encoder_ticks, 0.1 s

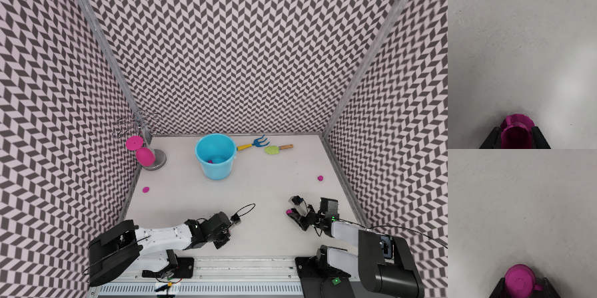R joints -11 70 8 3 -38 -46, 221 -241 13, 51 53 -68, 72 -69 -1, 31. L joints -62 71 21 -8 -2 -1, 130 70 29, 27 -46 -84, -87 -50 0, 25. Camera -102 65 887, 64 2 -77, 0 -100 -2
1924,2845,2142,2084,1613,1529,31,1348,2854,2290,1962,2026,2035,25

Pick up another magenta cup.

1925,2828,2158,2052,1613,1531,24,1348,2856,2285,1966,2028,2034,19
